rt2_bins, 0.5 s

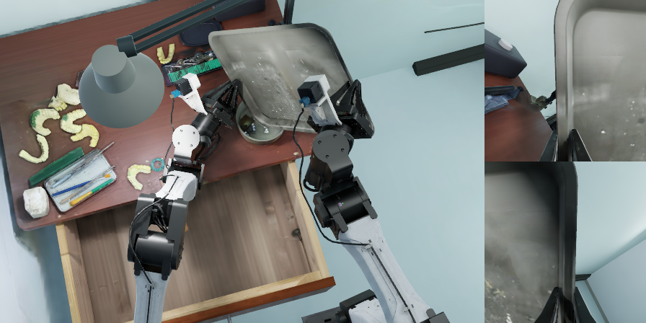R 390 -291 362, 81 -58 -8, -39 -65 65, 15. L 563 -114 116, 64 -75 14, -59 -37 71, 14. Camera 9 19 1354, 29 -8 -95, -27 -96 0

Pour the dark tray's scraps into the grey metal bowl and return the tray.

0 113 114 114 161 154 135 254 85 147 127 162 153 135 254
